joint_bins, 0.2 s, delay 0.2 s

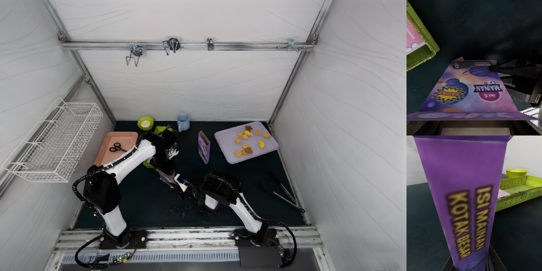R joints 56 132 39 86 0 -1, 264 98 49, 54 83 -12, 84 -54 0, 27. L joints -32 103 89 -75 0 2, 287 134 145, 1 0 -100, -54 -84 0, 74. Camera -125 -41 927, 63 -2 -78, -2 -100 1

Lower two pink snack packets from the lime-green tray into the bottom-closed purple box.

128 128 128 128 128 126 57 130 124 130 127 130 60 219
